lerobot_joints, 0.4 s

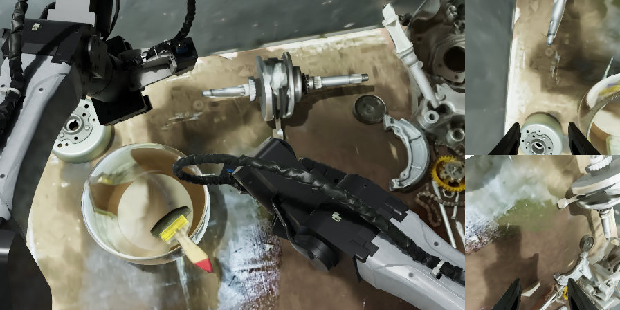R joints 43 75 53 -51 22 -24, 239 -94 128, 45 -10 -89, 79 -42 45, 49. L joints -10 105 86 -54 10 64, 398 131 137, 26 -22 -94, -94 -27 -20, 51. Camera 51 19 822, 33 -2 -94, -7 -100 0
{"right_j1.pos": 43.2, "right_j2.pos": 75.1, "right_j3.pos": 52.6, "right_j4.pos": -51.0, "right_j5.pos": 22.2, "right_j6.pos": -23.8, "right_grip.pos": 53, "left_j1.pos": -9.6, "left_j2.pos": 104.8, "left_j3.pos": 86.1, "left_j4.pos": -54.3, "left_j5.pos": 9.8, "left_j6.pos": 64.3, "left_grip.pos": 55}

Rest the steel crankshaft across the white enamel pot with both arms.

{"right_j1.pos": 9.3, "right_j2.pos": 66.5, "right_j3.pos": 25.6, "right_j4.pos": 3.0, "right_j5.pos": 0.6, "right_j6.pos": -81.4, "right_grip.pos": 53, "left_j1.pos": -20.0, "left_j2.pos": 105.0, "left_j3.pos": 83.7, "left_j4.pos": -44.6, "left_j5.pos": 8.9, "left_j6.pos": 67.9, "left_grip.pos": 56}
